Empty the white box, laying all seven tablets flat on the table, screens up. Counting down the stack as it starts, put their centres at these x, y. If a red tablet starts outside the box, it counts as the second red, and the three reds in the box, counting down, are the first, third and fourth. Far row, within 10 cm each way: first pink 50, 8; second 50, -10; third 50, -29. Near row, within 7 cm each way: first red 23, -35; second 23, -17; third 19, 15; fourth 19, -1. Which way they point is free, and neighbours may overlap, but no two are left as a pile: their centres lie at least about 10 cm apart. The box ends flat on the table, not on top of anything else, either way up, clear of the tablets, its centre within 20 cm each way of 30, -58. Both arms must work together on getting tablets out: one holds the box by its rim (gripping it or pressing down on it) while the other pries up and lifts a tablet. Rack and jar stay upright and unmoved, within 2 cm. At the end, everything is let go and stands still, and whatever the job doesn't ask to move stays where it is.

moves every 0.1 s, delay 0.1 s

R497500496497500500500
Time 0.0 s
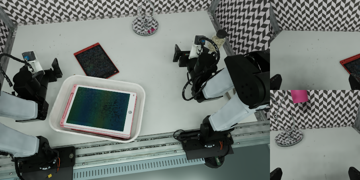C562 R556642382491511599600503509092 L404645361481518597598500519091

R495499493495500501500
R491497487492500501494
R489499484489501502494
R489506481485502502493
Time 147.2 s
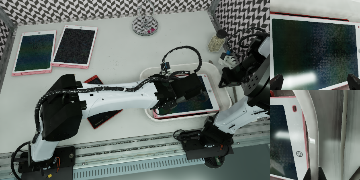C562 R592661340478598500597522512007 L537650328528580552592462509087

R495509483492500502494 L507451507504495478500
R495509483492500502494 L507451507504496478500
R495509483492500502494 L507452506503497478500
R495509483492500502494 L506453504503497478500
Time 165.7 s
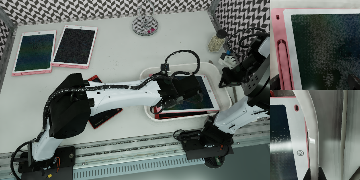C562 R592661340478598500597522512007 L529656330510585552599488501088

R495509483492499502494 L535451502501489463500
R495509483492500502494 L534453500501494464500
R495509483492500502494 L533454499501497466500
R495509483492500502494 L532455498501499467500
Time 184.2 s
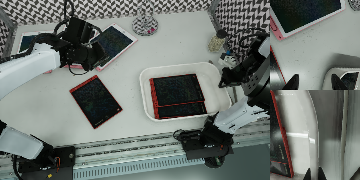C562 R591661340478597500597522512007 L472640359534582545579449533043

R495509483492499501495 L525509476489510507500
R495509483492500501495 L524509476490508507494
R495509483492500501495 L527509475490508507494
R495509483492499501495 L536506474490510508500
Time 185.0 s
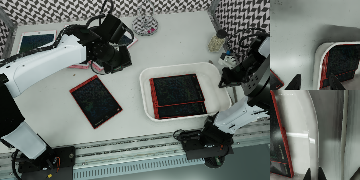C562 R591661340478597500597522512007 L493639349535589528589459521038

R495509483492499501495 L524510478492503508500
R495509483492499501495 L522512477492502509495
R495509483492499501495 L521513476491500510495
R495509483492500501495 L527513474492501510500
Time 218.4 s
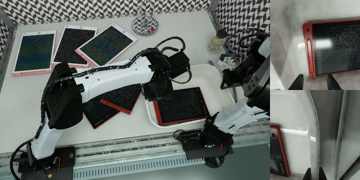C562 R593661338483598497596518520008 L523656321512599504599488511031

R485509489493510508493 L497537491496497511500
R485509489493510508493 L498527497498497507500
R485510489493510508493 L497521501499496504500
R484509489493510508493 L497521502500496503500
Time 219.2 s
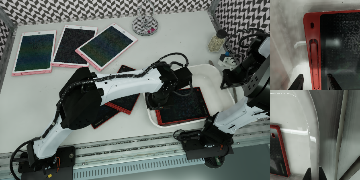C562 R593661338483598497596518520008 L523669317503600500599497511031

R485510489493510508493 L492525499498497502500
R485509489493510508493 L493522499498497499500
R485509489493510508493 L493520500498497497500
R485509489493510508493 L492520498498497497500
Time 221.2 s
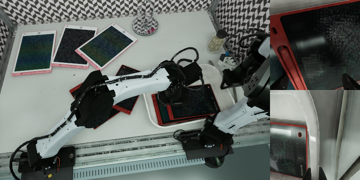C562 R593661338483598497596518520008 L544669323525597500597475496080

R485509489493510508493 L515512499498508497508
R485509489493510508493 L515512498498506496500
R485509489493510508493 L518511499498505494500
R485509489493510508493 L521510499499504492500
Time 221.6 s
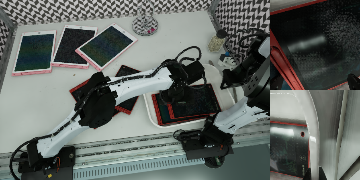C562 R593661338483598497596518520008 L545669323524597499597476491087

R485509489493510508493 L521510499499504492500
R484509489493510508493 L524509500499504490500
R484509489493510508493 L527508500499504489500
R485509489493510508493 L530507500500504488500
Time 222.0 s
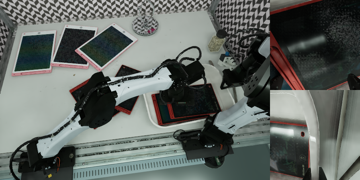C562 R593661338483598497596518520008 L545669323524597498596475490088

R485509489493510508493 L531506500500504487500
R485510489493510508493 L531506500500504487500
R485509489493510508493 L531506500500504487500
R485509489493510508493 L531506500499503487500
R485509489493510508493 L531506500499503487500
R485509489493510508493 L531506500499503487500
R485509489493510508493 L531506500499503487500
R485509489493510508493 L531506500499503487500
R485509489493510508493 L531506500499503487500
R485509489493510508493 L534497501502504486500
R484509489493510508493 L536488501504504484500
R484509489493510508493 L539479501506504483500
R485509489493510508493 L541470502508504481500
R485509489493510508493 L543461502511504479500
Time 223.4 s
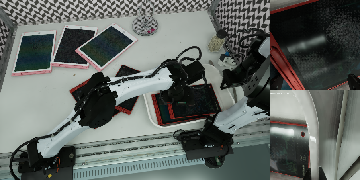C562 R593661338483598497596518520008 L545669323524597499596476489088

R485509489493510508493 L545451502512504478500
R485509489493510508493 L545451502515503477500
R485510489493510508493 L545451502518502477500
R485509489493510508493 L545454502520501476500
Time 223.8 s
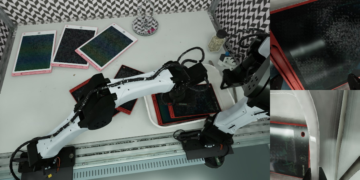C562 R593661338483598497596518520008 L545667322523597506597478486088

R485509489493510508493 L545458502521500477500
R485509489493510508493 L545463502520499477500
R484510489493510508493 L544466502520498478500
R485509489493510508493 L544466502520497477500
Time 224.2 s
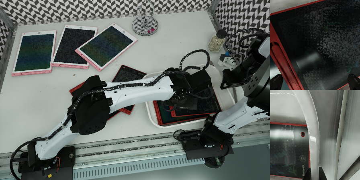C562 R594661338483598497596518520008 L545664322523595522596481481088

R485509489493510508493 L543465501519497477500
R485509489493510508493 L543464501519496477500
R484509489493510508493 L542463501519496477500
R485509489493510508493 L541464501519496477500
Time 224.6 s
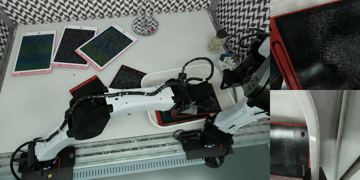C562 R594661338483598497596518520008 L545665322520589541597487480088

R485509489493510508493 L540465500518496478500
R485509489493511508493 L540460503511491473500
R485509489493510508493 L540457504504486467500
R485509489493510508493 L539456506499482463500
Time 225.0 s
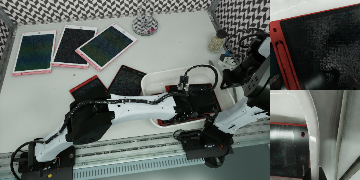C562 R594661338483598497596518520008 L546664322519583552598488484088

R485509489493510508493 L538454507496480460500
R485509489493510508493 L536453507494479460500
R484509489493510508493 L535455507493479459500
R484509489493510508493 L535456505495484461500
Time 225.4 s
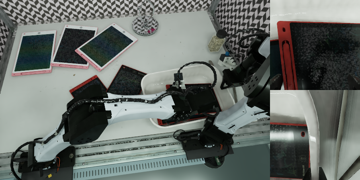C562 R594661338483598497596518520008 L546659324522580555596471504088

R485509489493510508493 L534458503496489463500
R485509489493511508493 L535459501498493464500
R485509489493511508493 L535459500499495465500
R485509489493510508493 L534459499499497466500
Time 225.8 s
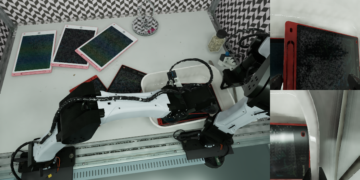C562 R594661338483598497596518520008 L546656325527578557590459513088

R485509489493510508493 L534459499499497466500
R485509489493510508493 L531460499497500465492
R484509489493510508493 L528461499495503463492
R484509489493510508493 L524463500494505463491
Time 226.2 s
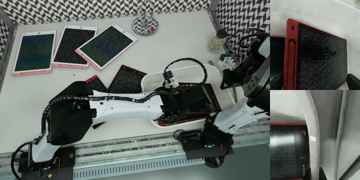C562 R594661338483598497596518520008 L547653324539572557581444515081

R484510489493511508493 L519465502494506465495
R485509489493511508493 L515468504495506468492
R485509489493511508493 L511470505495506469495
R485509489493511508493 L509472504495507471492
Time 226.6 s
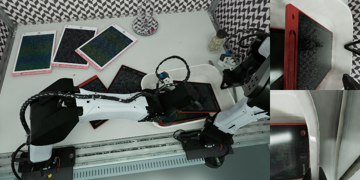C562 R594661338483598497596518520008 L547651323555566551570430515073

R485509489493511508493 L507473504496507471495
R485509489493511508493 L506472504497507472492
R485509489493511508493 L506473504497508472495
R484509489493510508493 L511481505497509476486
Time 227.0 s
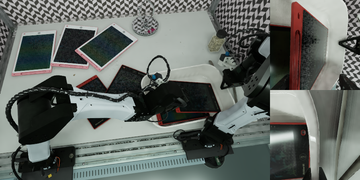C562 R594661338483598497596518520008 L544652323570557543557419516062

R484509489493510508493 L516489507497511480488
R484509489493510508493 L521496509498513483483
R485509489493511508493 L522508509498514486489
R485509489493511508493 L517512505499513489481
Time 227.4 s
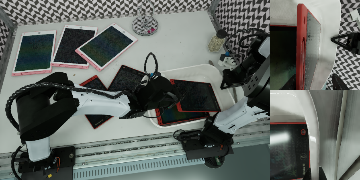C562 R594661338483598497596517520008 L546652325579550535549414515043

R485509489493511508493 L512504502501511489486
R484509489493511508493 L510490501503511488479
R484509489493511508493 L508487501504510488486
R485509489493511508493 L506492501503510489480
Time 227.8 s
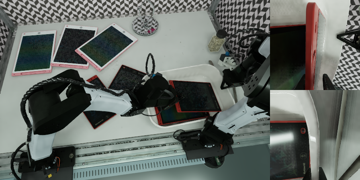C562 R594661338483598497596517520008 L548656325584547526546412512014

R485509489493511508493 L503496501503509491486
R485509489493511508493 L501502501502507494495
R484509489493511508493 L500508499500505497500
R484509489493511508493 L500488499501504495500
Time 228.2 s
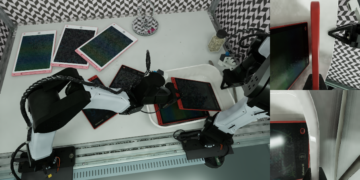C562 R594661338483598497597517520008 L548654326588541523541409507005

R484509489493511508493 L499469499502504494500
R485509489493511508493 L488451498502503493496
R485509489493511508493 L477433497502503492496
R485509489493511508493 L470419499503502489496
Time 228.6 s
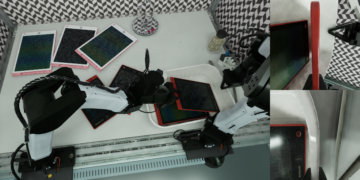C562 R594661338483598497597517520008 L544649324588543521542410508005

R485509489493511508493 L469415501504502488496
R484509489493511508493 L481440501504502490496
R484509489493511508493 L491468499502503494496
R484509489493511508493 L499491498501503497496
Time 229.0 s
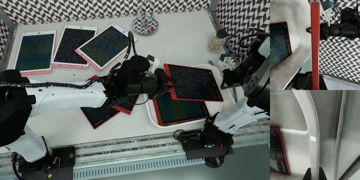C562 R594661338483598497597517520008 L536627325591534524534406505005

R485509489493511508493 L501499499500503498496
R485509489493511508493 L503494500502503496496
R485509489493511508493 L504490501502503495496
R484509489493511508493 L504489501503503494496
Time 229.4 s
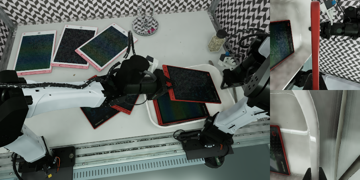C562 R594661338483598497597517520008 L536630324590538523537408507005

R484509489493511508493 L505488501503503494496
R484510489493511508493 L505488501503502494496
R485509489493511508493 L505488502503502494496
R485509489493511508493 L504488502503502494496
R485509488493511508493 L504488503503502494496
R485509489493511508493 L504488502503502494496
R484510489493511508493 L505488502503502494496
R484509489493510508493 L505488502503502494496
R484509489493511508493 L504488502503502494496
R485509489493511508493 L504487503503502494496
R485509489493511508493 L504488502503502494496
R485510489493511508493 L505488502503502494496
R484509489493511508493 L505487502503502494496
R484509489493511508493 L504487503503502493496
R485510488493511508493 L504487503503502493496
R485509489493511508493 L505487502503502493496
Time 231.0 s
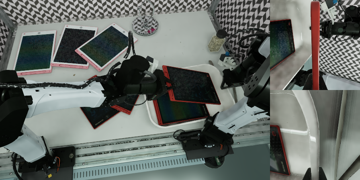C562 R594661338483598497597517520008 L535630324590539522538408507005

R485509489493511508493 L505487502503502493496
R484509489493510508493 L505486502503502493496
R484509489493511508493 L491483508503502493496
R484509489493511508493 L478480513503501494496
R485509489493511508493 L478479513504501493496
R485509489493511508493 L474473513505501492496
R485509489493511508493 L472472511506502491496
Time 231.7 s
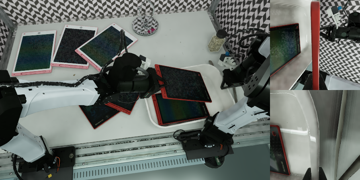C562 R594661338483598497597517520008 L527631328588541524539409510005

R485509489493511508493 L465476511505502492496
R484509489493511508493 L474478509505502493496
R484509489493511508493 L474479510505502493496
R485509489493511508493 L472480509505502493496
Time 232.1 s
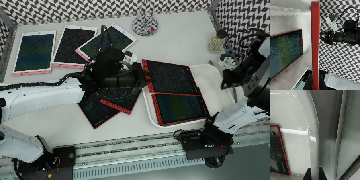C562 R594661338483598497597517520008 L516629332588540527538408511005

R485509489493511508493 L464482509505502494496
R485509489493511508493 L473481508505502494496
R484509489493511508493 L473480507506501494496
R484509489493511508493 L471483506506501494496
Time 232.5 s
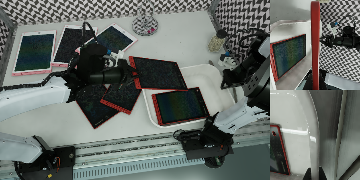C562 R594661338483598497597517520008 L505629335587540530538408512005

R484509489493511508493 L464486506505501494496
R485509489493511508493 L473485506505501494496
R485509489493511508493 L473483506506501495496
R485509489493511508493 L471484504506501495496
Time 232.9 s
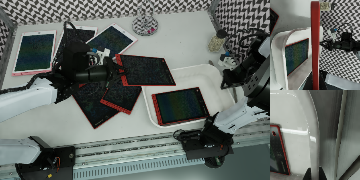C562 R594661338483598497597517520008 L493629338585539534537408514005

R485509489493511508493 L464486503506500495496
R485509489493511508493 L472486504506500495496
R484509489493511508493 L473487502506500496496
R484509489493511508493 L471488502505499496496
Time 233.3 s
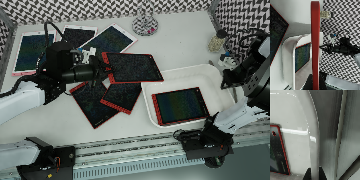C562 R594661338483598497597517520008 L482628339584539539535408516005

R484509489493511508493 L464489501505498496496
R485509489493511508493 L472488502506499496496
R485509489493511508493 L473489500506499497496
R485509489493511508493 L470491499505499497496
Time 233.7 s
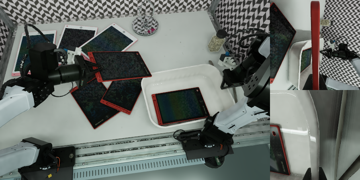C562 R594661338483598497597517520008 L470628341580539546534408518005

R485509489493511508493 L464492498505498497496
R485509489493511508493 L473491499505498497496
R484509489493511508493 L475491496505499498496
R484510489493511508493 L472492495505498498496
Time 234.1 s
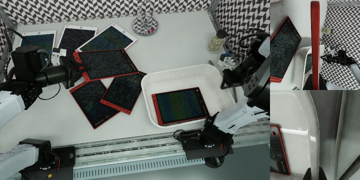C562 R594661338483598497597517520008 L458629341576539552533408521005

R484509489493511508493 L463493495505496498496
R485509489493511508493 L472493497505497498496
R485510488493511508493 L475495494505498498496
R485509489493511508493 L473496492505497498496
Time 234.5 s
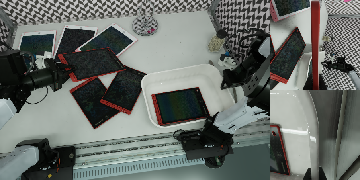C562 R594661338483598497597517520008 L446629340569539560531408525005

R484509489493511508493 L465496492505494497496
R484509489493510508493 L474493494506496498496
R484510489493511508493 L477494492506497498496
R485509489493511508493 L474495490505496498496
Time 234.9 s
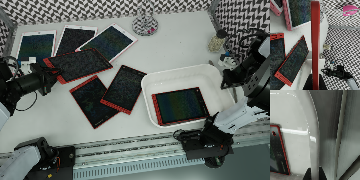C562 R594661338483598497597517520008 L434630338562540568528408528005

R485509489493511508493 L466496489505493498496
R485510488493511508493 L476495492505495499496
R485509489493511508493 L479496490506496499496
R484509489493511508493 L477496488506495498496
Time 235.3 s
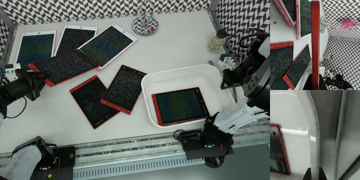C562 R594661338483598497597517520008 L422631335552540576524408532005

R484509489493510508493 L469497486506491498496
R484509489493511508493 L467498485506490499496
R485509489493511508493 L470498483506490499496
R485510489493511508493 L474498484506492499496
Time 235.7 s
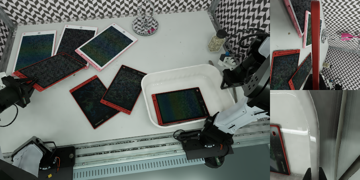C562 R594661338483598497597517520008 L408633330536541584518409537005

R485509489493511508493 L474498483506491499496
R484509489493511508493 L474499482507490499496
R484509489493511508493 L477498484507491499496
R484509489493511508493 L477500483507490499496
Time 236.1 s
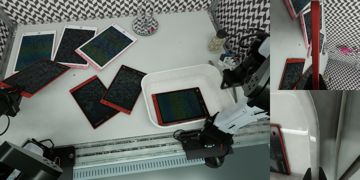C562 R594661338483598497597517520008 L398635324522541588512409540005

R485510489493511508493 L477500481507489499496
R485509489493511508493 L480499483508491499496
R485509489493511508493 L479500481508490500496
R485509489493511508493 L479501480508489500496
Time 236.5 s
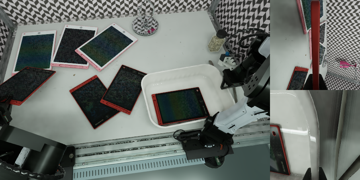C562 R594661338483598497597517520008 L388639315505542590504409542005

R484509489493511508493 L482500482508490501496
R484510489493511508493 L482502480508489501496
R484509489493511508493 L481503478509488502496
R485509489493511508493 L483503481509488501496
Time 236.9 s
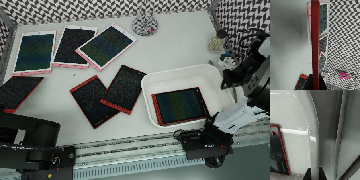C562 R594661338483598497597517520008 L381642307492543590497410543005

R485509489493511508493 L484506480508488503496
R485509489493511508493 L484508479508487504496
R484509489493511508493 L485512480508488504496
R484509489493511508493 L488514484508490505496
